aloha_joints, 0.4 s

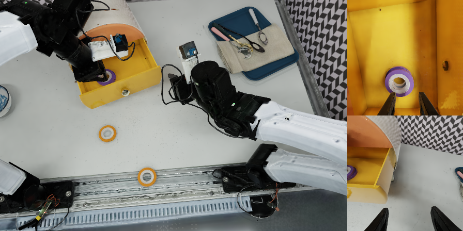R joints 45 57 24 7 19 8, 271 -117 162, 83 36 -43, 40 -92 1, 62. L joints -32 94 80 -61 7 43, 293 101 158, 15 -25 -96, -96 -26 -8, 31. Camera -109 -67 713, 42 -3 -91, -9 -100 -1
[-0.552, 1.641, 1.405, -1.057, 0.125, 0.748, 0.35, 0.782, 0.996, 0.417, 0.121, 0.334, 0.144, 0.69]

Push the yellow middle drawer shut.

[-0.471, 1.555, 1.473, -1.190, 0.175, 0.779, 0.34, 1.069, 1.174, 0.411, 0.285, 0.681, 0.309, 0.69]
